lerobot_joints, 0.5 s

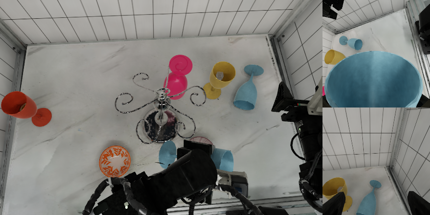R joints -10 55 45 0 1 -3, 357 -369 310, 97 -18 -19, -17 -98 5, 92. L joints -64 90 93 -45 5 36, 183 -102 297, 23 -69 -68, -92 6 -38, 79. Camera 162 26 802, 32 -5 -95, -8 -100 2
{"right_j1.pos": -9.7, "right_j2.pos": 55.1, "right_j3.pos": 45.2, "right_j4.pos": 0.1, "right_j5.pos": 0.5, "right_j6.pos": -2.8, "right_grip.pos": 100, "left_j1.pos": -64.1, "left_j2.pos": 90.5, "left_j3.pos": 93.2, "left_j4.pos": -45.1, "left_j5.pos": 4.7, "left_j6.pos": 36.5, "left_grip.pos": 86}

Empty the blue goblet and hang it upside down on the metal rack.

{"right_j1.pos": -9.7, "right_j2.pos": 55.1, "right_j3.pos": 45.2, "right_j4.pos": 0.1, "right_j5.pos": 0.5, "right_j6.pos": -2.8, "right_grip.pos": 100, "left_j1.pos": -46.9, "left_j2.pos": 84.9, "left_j3.pos": 99.0, "left_j4.pos": -48.8, "left_j5.pos": 34.0, "left_j6.pos": -2.6, "left_grip.pos": 79}
